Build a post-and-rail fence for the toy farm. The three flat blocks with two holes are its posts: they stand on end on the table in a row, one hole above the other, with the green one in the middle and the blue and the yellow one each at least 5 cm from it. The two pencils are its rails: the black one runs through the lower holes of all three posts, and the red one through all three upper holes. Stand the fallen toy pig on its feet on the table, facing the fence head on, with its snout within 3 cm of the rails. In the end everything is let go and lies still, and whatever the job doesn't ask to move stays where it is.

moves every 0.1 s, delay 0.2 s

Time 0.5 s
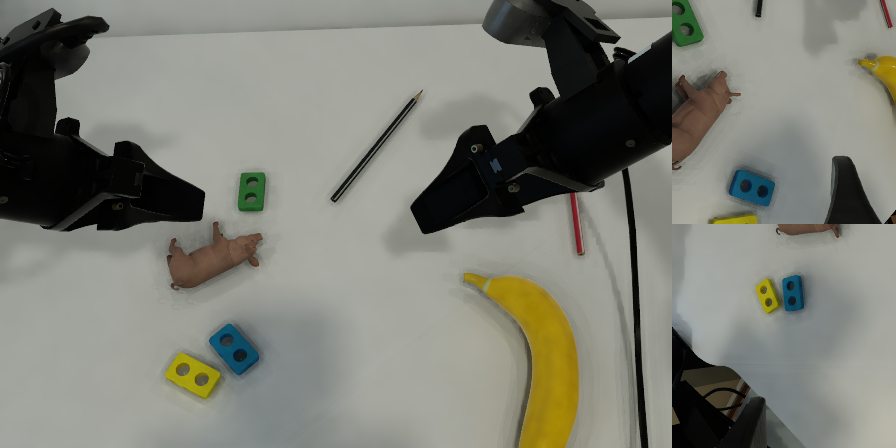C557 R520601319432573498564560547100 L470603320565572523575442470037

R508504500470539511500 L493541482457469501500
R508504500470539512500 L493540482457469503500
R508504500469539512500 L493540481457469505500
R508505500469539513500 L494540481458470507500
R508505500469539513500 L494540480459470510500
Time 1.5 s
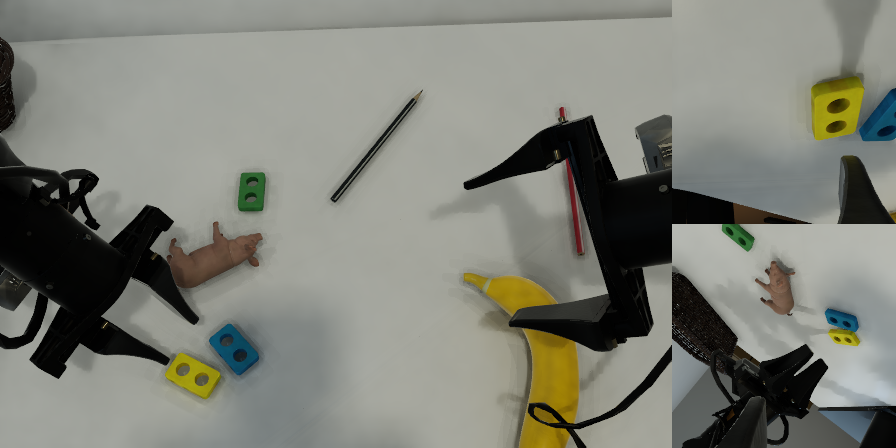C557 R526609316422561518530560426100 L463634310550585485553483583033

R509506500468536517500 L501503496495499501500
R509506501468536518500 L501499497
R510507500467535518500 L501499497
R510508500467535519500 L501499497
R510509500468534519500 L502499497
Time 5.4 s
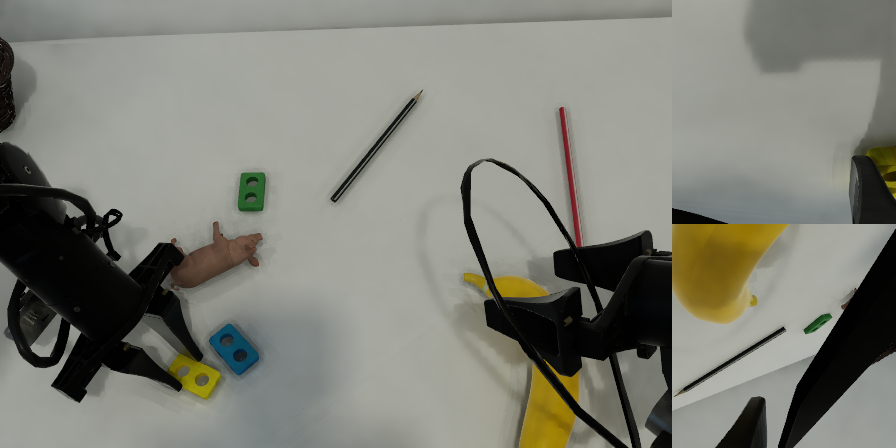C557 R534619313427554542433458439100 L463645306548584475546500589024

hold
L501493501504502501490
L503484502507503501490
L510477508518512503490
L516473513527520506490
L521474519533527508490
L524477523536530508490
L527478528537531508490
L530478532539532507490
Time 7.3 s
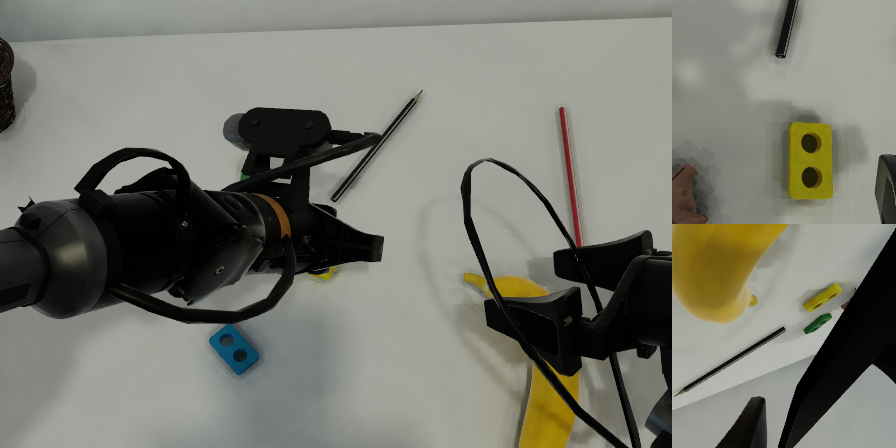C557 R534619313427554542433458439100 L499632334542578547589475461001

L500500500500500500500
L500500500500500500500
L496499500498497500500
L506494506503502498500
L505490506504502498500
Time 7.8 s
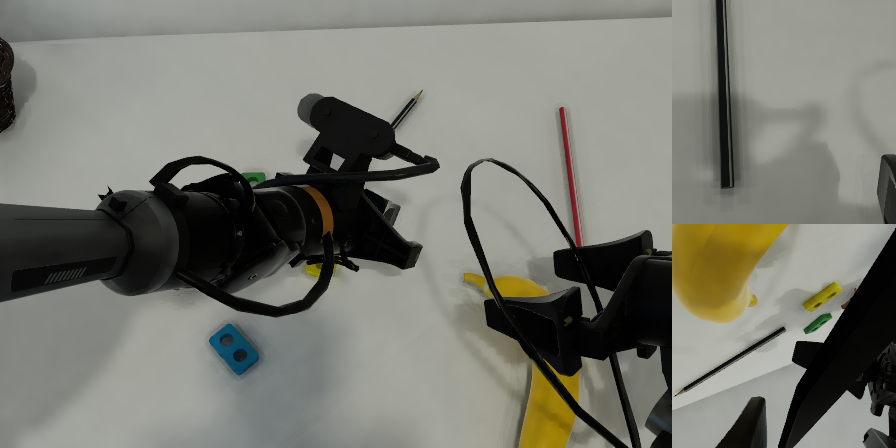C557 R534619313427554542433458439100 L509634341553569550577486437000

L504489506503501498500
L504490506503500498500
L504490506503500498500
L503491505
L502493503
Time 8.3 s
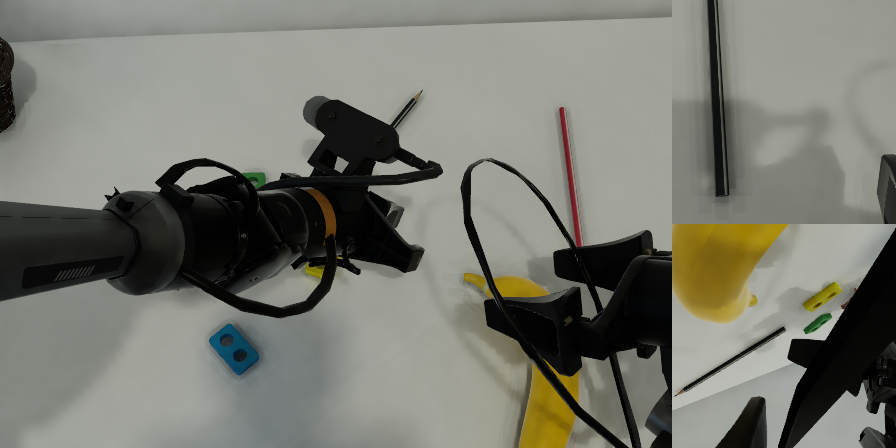C557 R534619313427554542433458439100 L510635341554568549575487435000

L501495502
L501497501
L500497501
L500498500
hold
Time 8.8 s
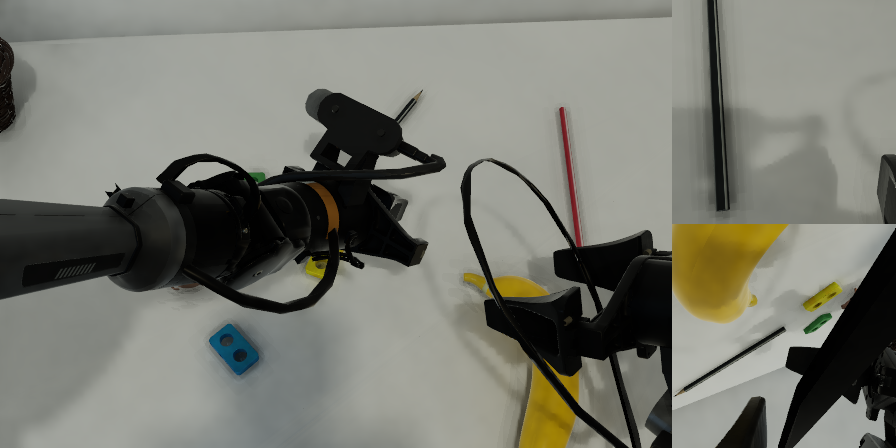C557 R534619313427554542433458439100 L511634342555567550575487435000

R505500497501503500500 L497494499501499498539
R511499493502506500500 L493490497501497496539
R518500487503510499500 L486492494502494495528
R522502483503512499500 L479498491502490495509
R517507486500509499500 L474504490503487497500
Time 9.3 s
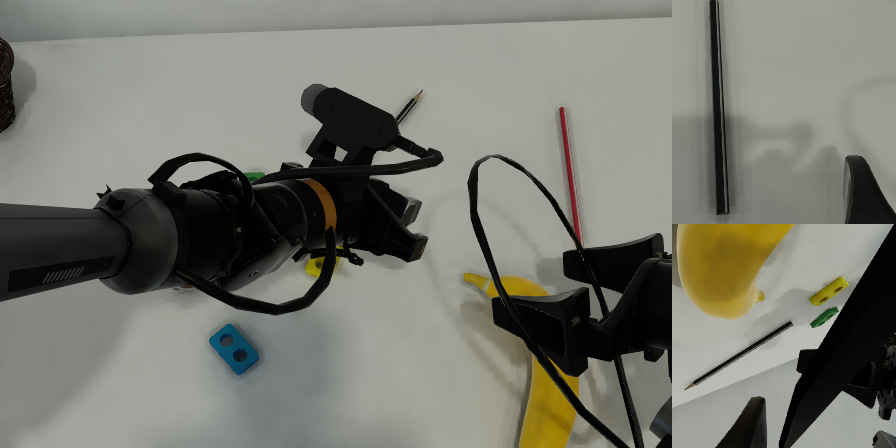C557 R536619312429554546430458442100 L511631342556564552575486436034

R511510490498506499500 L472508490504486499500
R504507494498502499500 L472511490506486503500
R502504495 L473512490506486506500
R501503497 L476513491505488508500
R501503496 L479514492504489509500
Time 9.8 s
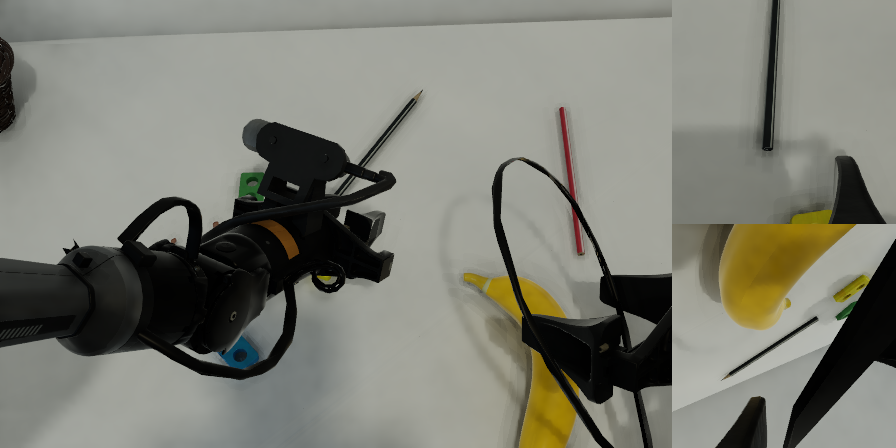C557 R541620309434554553425458450100 L501632339547559566586487450038

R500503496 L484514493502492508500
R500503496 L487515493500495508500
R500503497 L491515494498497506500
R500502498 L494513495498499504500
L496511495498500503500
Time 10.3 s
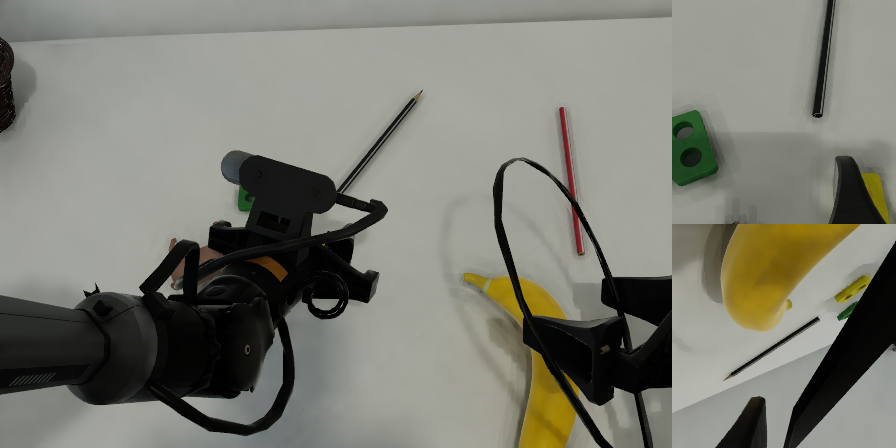C557 R541620309435554553424458450100 L495634337534558574592497461038

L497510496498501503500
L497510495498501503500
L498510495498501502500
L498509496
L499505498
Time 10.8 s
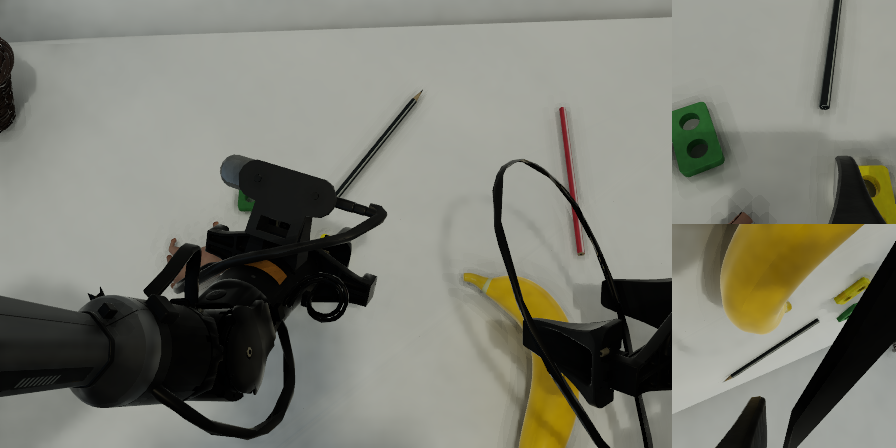C557 R541621308435554553424458450100 L494635336532559574592499462038

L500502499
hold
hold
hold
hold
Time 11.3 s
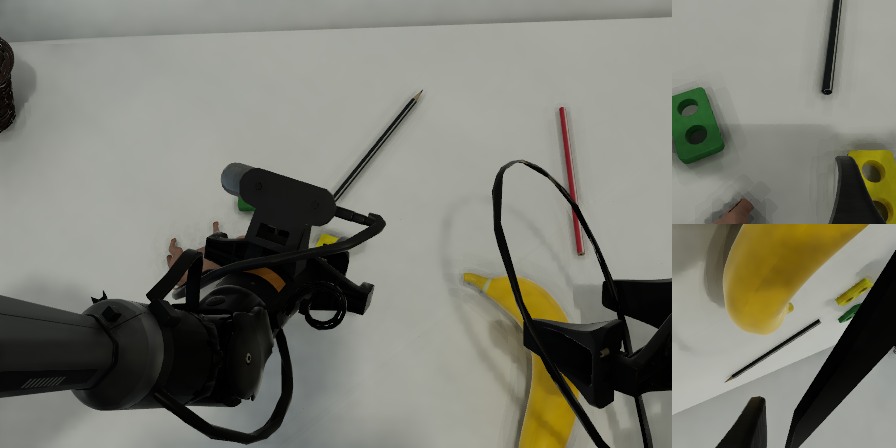C557 R542621308435554553424458450100 L493637336531560573592499461038

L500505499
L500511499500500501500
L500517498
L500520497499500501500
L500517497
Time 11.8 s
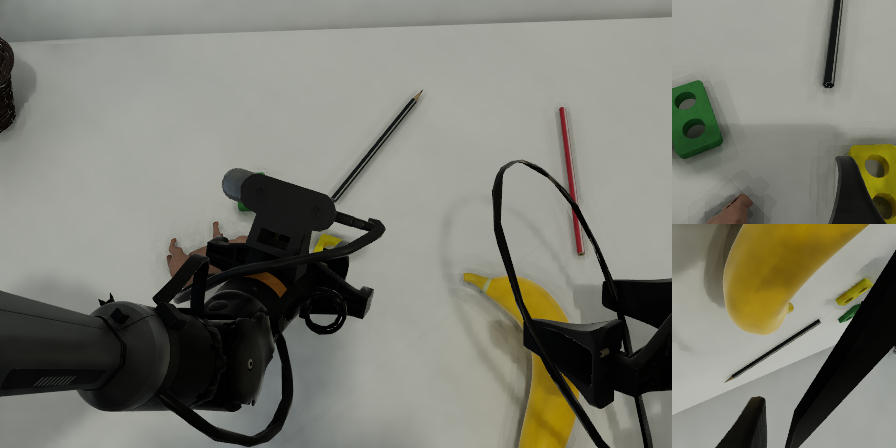C557 R542621308435554553424458450100 L493639335531561573592500461038

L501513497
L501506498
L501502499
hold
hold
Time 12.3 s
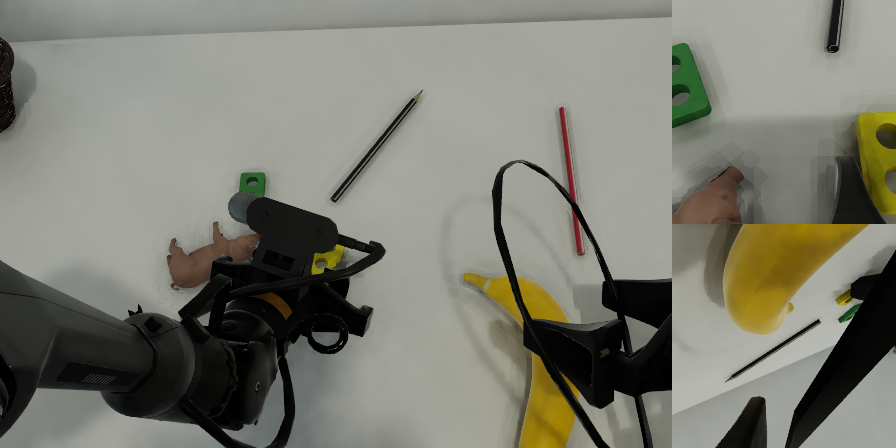C557 R542621308435554553424458450100 L493645334530562573592500461038

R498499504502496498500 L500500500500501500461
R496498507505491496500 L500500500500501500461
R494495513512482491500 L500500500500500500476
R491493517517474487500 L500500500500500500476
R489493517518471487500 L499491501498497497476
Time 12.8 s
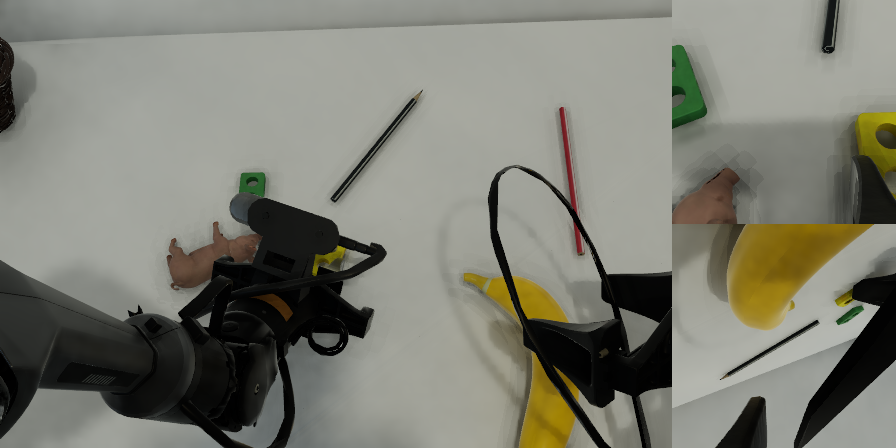C557 R542621309435555552425463445100 L493645334531561573592500460024

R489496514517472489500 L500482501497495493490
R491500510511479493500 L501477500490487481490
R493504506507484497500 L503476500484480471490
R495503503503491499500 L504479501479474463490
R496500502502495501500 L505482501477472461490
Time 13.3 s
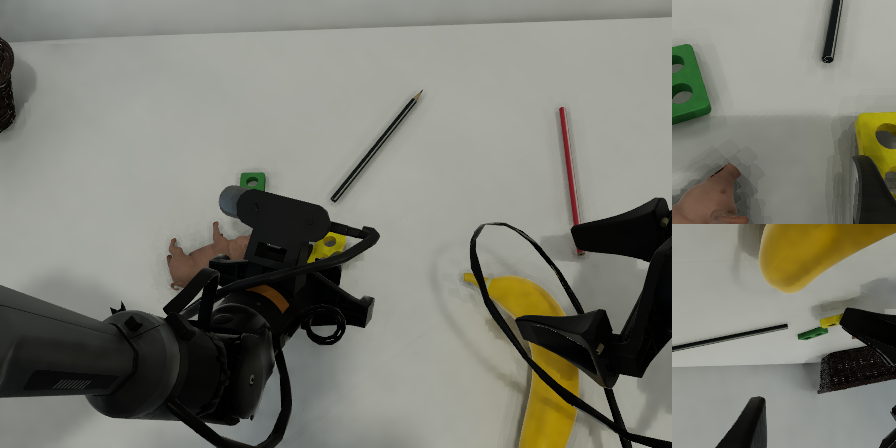C557 R539621315428557540445488418100 L493641334532562572594488468024

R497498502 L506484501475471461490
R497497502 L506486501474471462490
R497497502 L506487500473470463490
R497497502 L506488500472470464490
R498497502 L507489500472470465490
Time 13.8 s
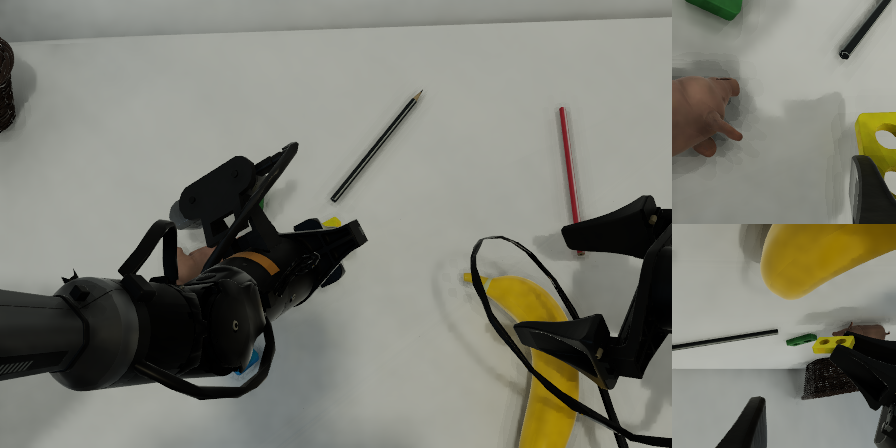C557 R538622315427557537449490415100 L494636334537566565578440517024

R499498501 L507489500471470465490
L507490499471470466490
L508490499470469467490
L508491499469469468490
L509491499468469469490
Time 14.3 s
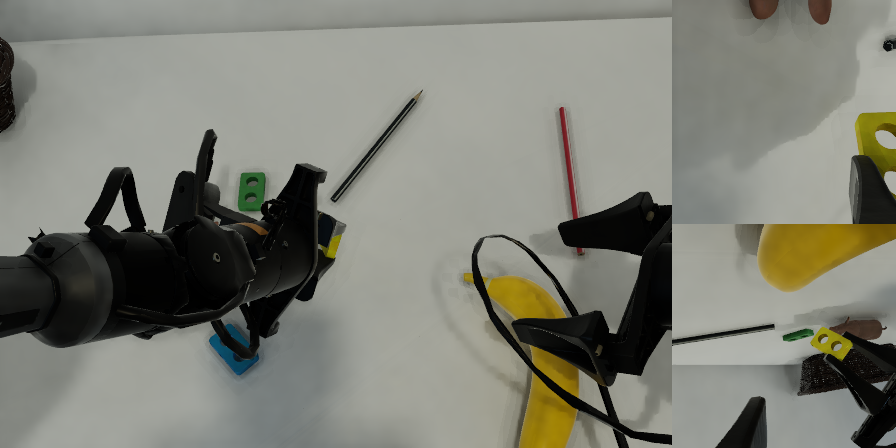C557 R538621316426556536450489414100 L495635334541572555527432569024

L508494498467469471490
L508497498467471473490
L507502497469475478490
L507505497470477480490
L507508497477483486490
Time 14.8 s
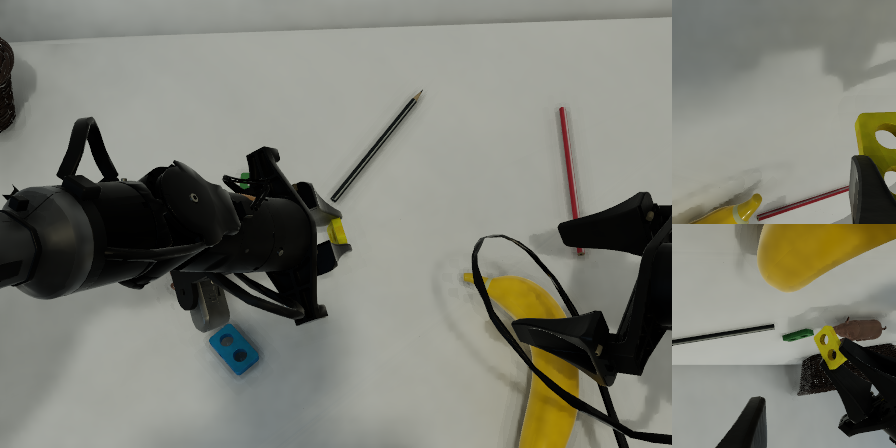C557 R538621316426556536450489414100 L497634334548576544468469589025

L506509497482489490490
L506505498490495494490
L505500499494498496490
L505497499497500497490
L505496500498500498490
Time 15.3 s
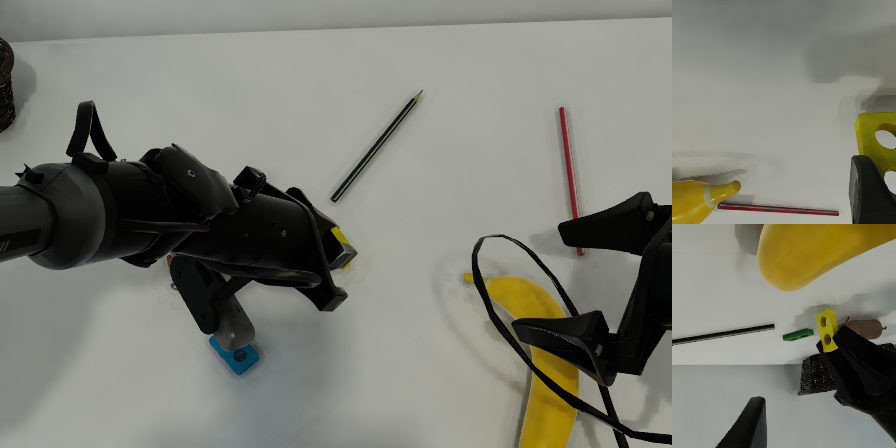C557 R538621316426556536450489414100 L497638334550579535447496584025

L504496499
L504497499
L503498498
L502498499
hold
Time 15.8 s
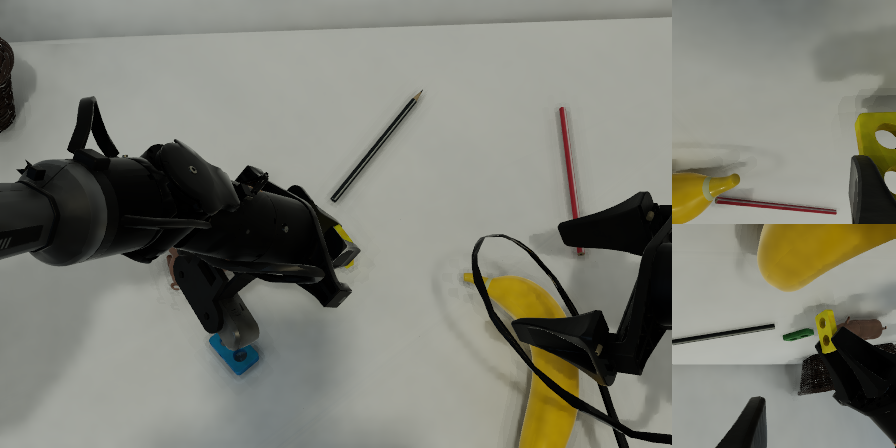C557 R538621316426556536450489414100 L498637334551579535446498584025

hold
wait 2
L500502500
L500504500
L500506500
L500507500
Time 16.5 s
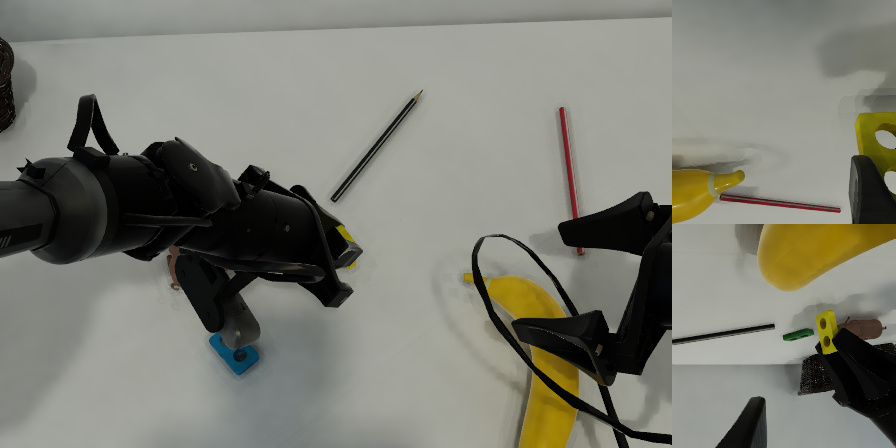C557 R538621316426556536450489414100 L499637333551579534446499584025

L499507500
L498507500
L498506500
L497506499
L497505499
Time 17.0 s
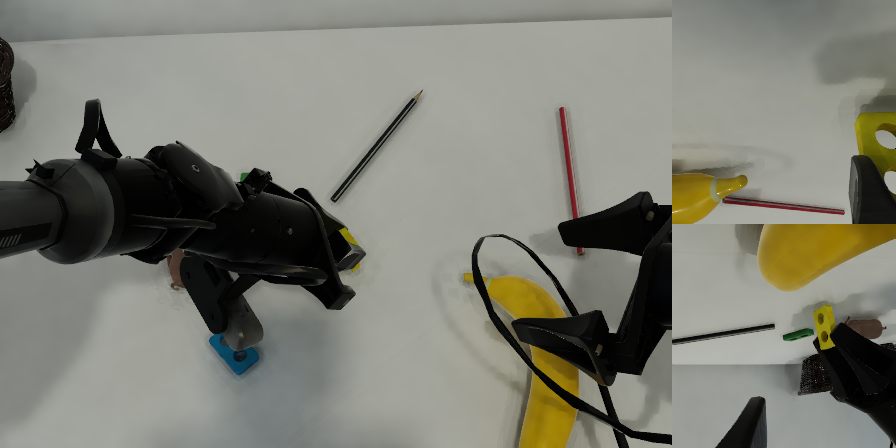C557 R538621316426556536450489414100 L499638333552578533447499585025

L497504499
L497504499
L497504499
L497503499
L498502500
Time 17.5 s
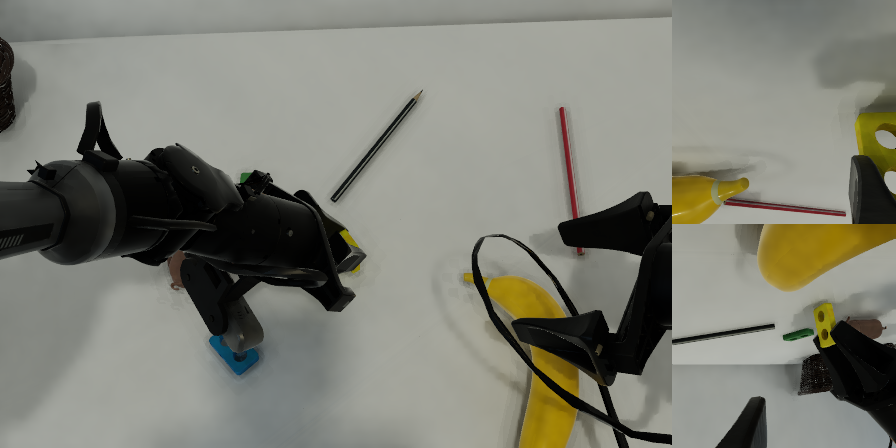C557 R538621316426556536450489414100 L499639333552579533447500585025

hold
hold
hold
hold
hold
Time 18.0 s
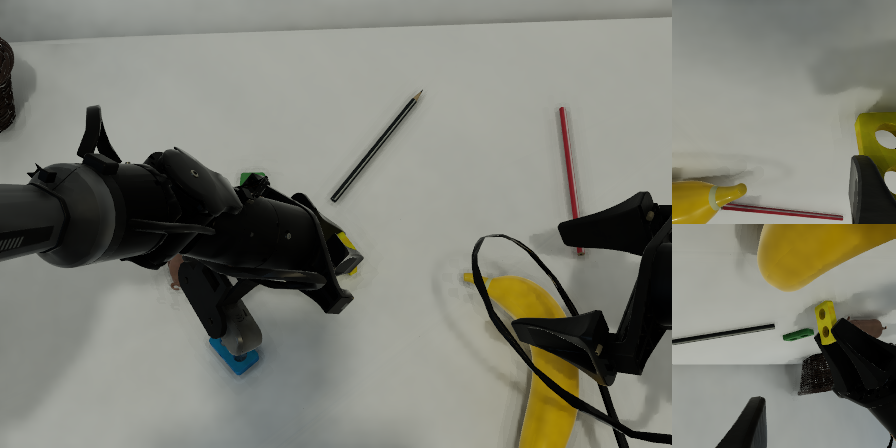C557 R538621316426556536450489414100 L499640333552579533446500584025

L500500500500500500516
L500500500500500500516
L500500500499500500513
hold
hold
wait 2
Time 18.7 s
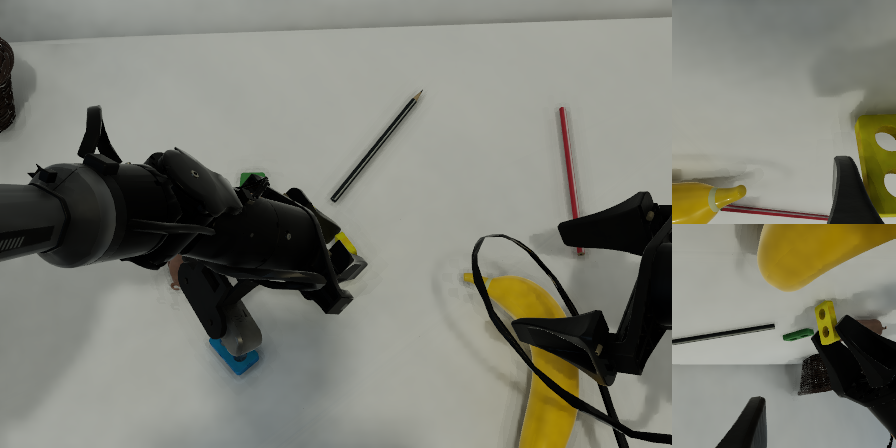C557 R538621316426556536450489414100 L499640333551579533446500584039

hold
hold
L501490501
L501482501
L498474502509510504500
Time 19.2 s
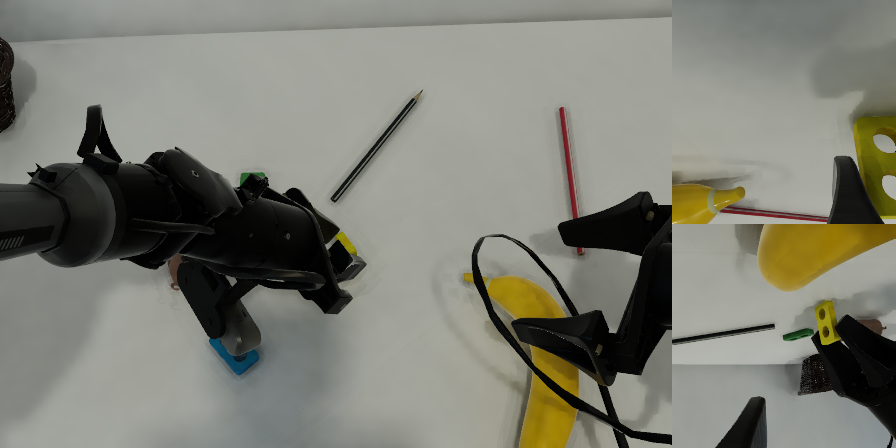C557 R538621316426556536450489414100 L498640333551579533446500584039

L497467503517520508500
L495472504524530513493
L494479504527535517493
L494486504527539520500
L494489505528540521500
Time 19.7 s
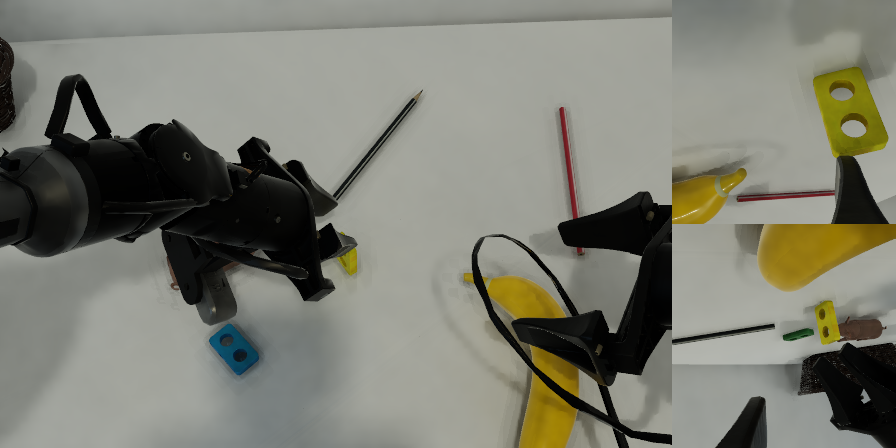C557 R538621316426556536450489414100 L497632335550578537465480591035

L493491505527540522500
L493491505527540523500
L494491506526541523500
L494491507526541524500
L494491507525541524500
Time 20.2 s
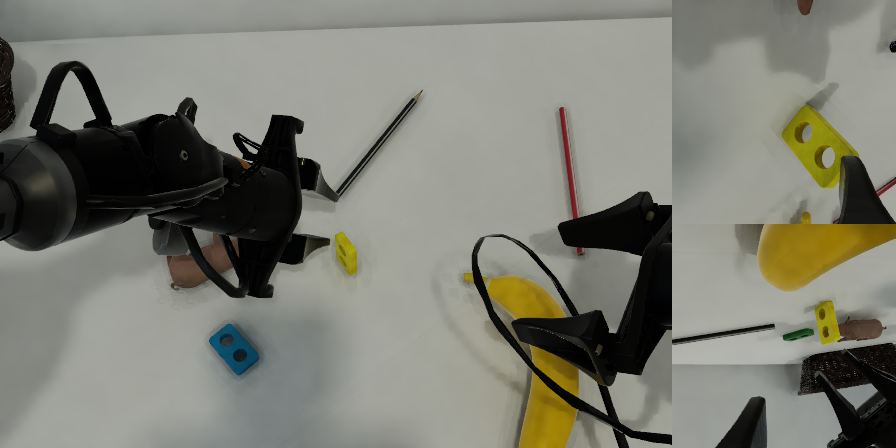C557 R538621316426556536450489414100 L494630337547580537526448581033

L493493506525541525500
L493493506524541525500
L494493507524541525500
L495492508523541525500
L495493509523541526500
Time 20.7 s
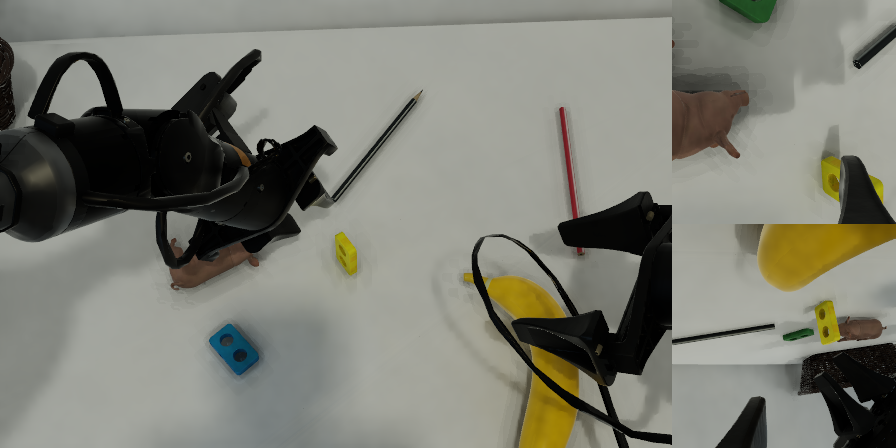C557 R538621316426556536450489414100 L490630339540584537579448532033

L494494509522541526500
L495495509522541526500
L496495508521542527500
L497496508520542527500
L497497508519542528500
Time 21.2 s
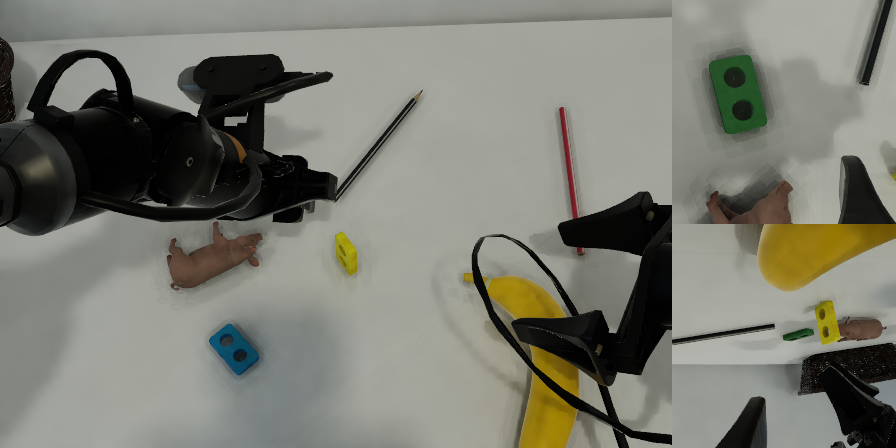C557 R538621316426556536450489414100 L486630342531586540593480470033

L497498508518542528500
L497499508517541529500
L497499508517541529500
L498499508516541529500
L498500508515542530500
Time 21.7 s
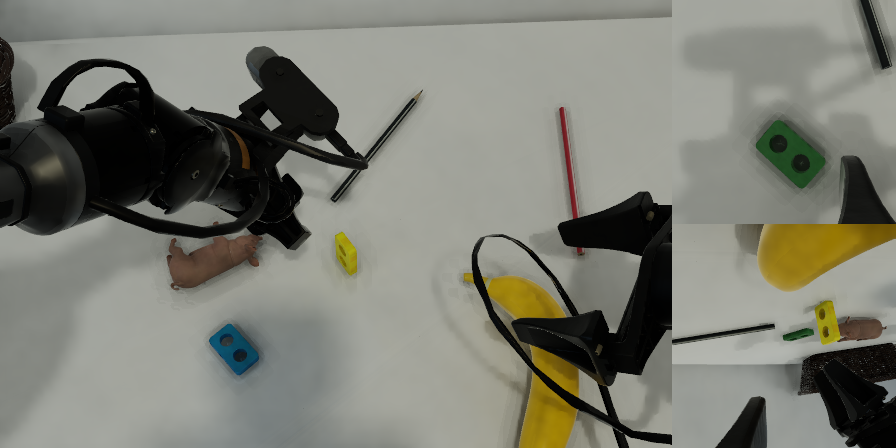C557 R538621316426556536450489414100 L483630345521587544560524424033

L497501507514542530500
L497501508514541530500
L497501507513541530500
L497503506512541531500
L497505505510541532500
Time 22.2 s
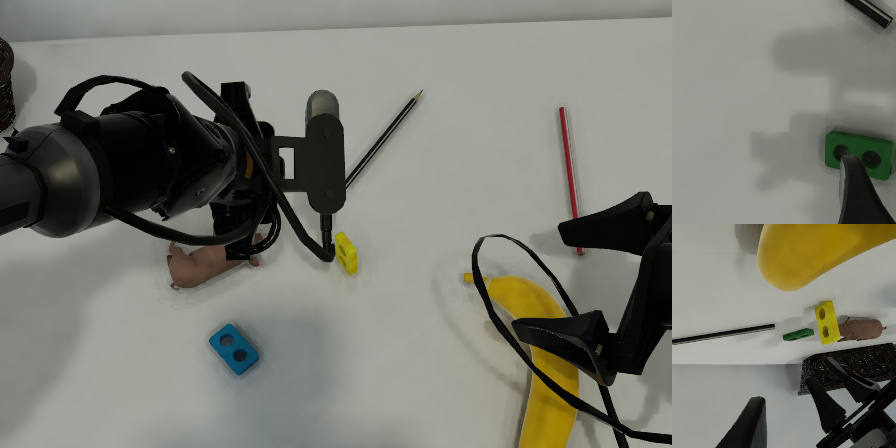C557 R538621316426556536450489414100 L480630348511585551495552415033

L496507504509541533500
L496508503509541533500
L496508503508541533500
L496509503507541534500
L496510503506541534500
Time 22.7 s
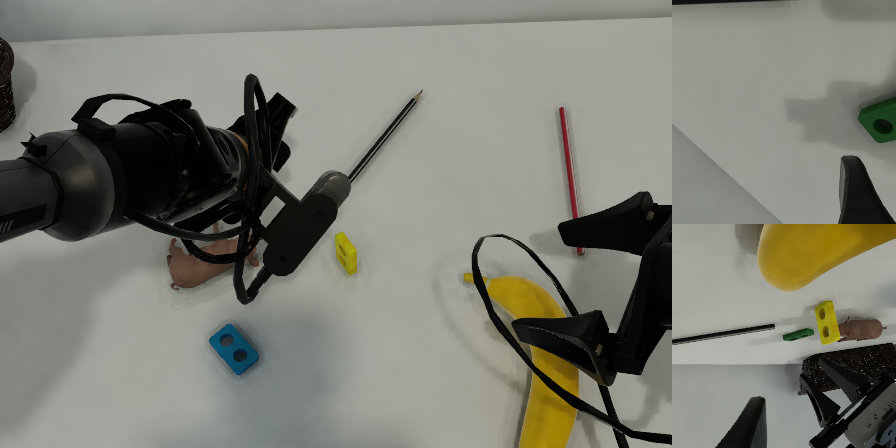C557 R538621316426556536450489414100 L477632351505582557436547439033

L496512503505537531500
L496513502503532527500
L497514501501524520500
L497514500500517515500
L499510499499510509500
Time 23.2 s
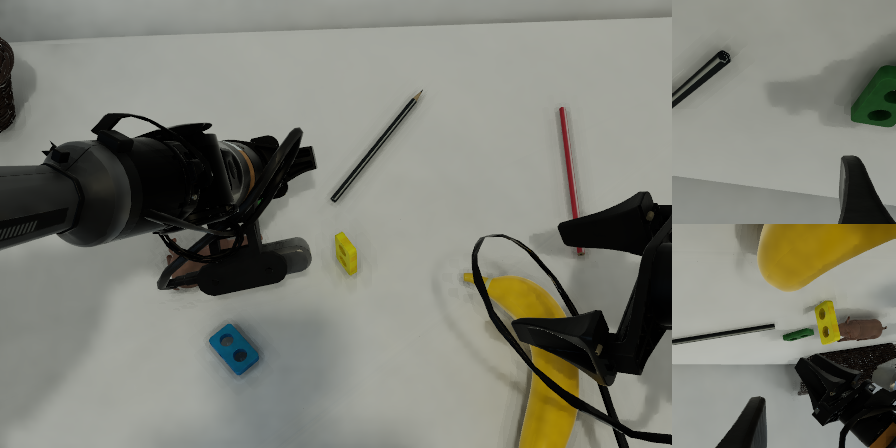C557 R538621316426556536450489414100 L475636353501578562401510489033

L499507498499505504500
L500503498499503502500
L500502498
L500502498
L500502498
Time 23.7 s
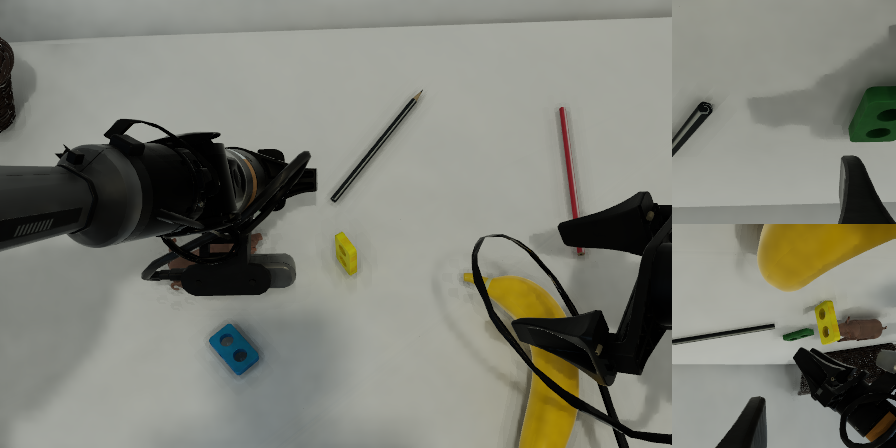C557 R538621316426556536450489414100 L475638354500578562400500500033

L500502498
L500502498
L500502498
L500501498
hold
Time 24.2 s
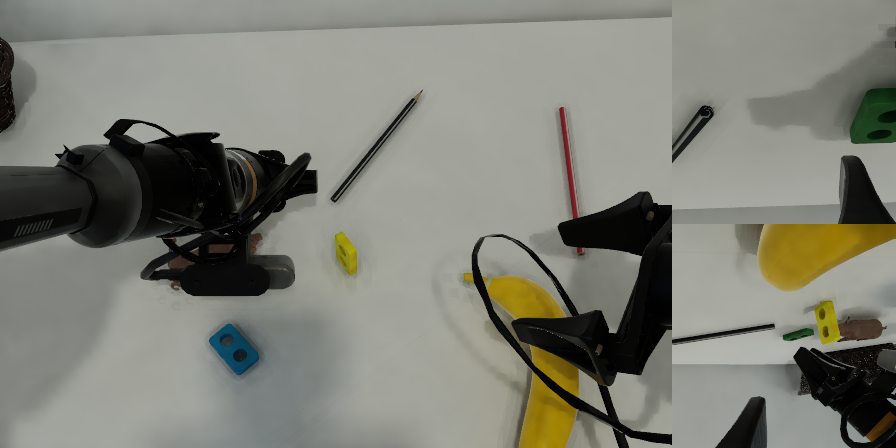C557 R538621316426556536450489414100 L475638354501579562400500502033

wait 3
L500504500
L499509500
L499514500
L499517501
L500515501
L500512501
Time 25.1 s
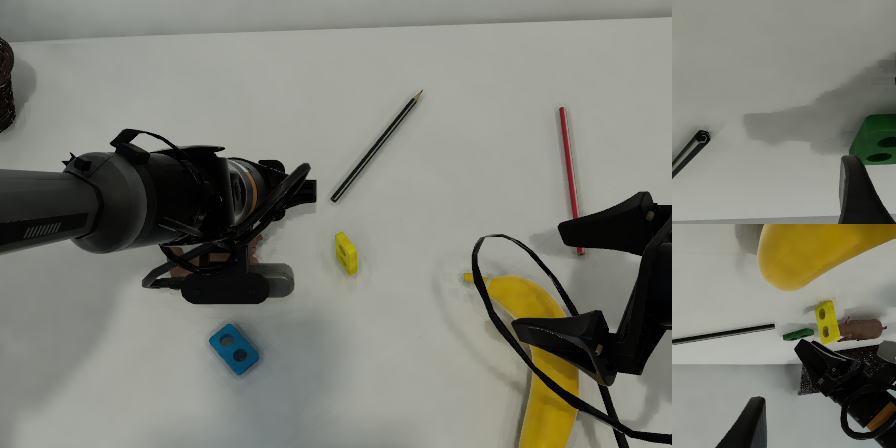C557 R538621316426556536450489414100 L475642353501579561400500502033

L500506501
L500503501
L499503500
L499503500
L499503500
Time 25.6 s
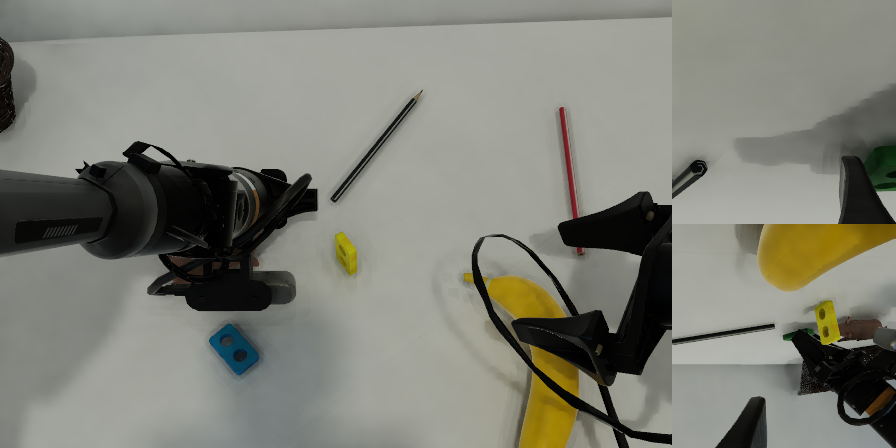C557 R538621316426556536450489414100 L475645353501579562400500502033

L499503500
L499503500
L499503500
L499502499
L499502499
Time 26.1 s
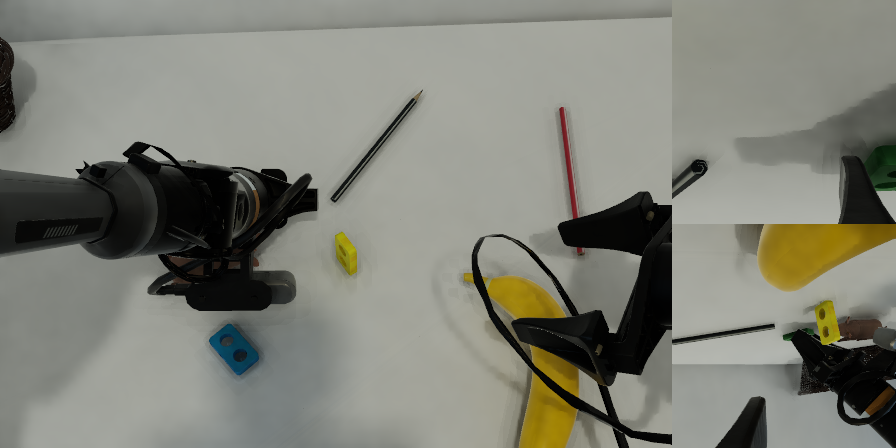C557 R538621316426556536450489414100 L475645353501578562400500502033

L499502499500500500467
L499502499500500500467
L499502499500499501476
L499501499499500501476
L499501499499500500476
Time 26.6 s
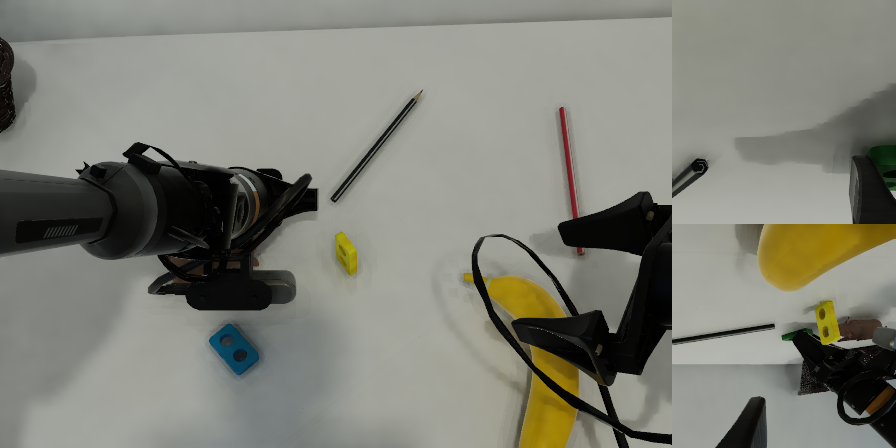C557 R538621316426556536450489414100 L475645354502578562400500502024

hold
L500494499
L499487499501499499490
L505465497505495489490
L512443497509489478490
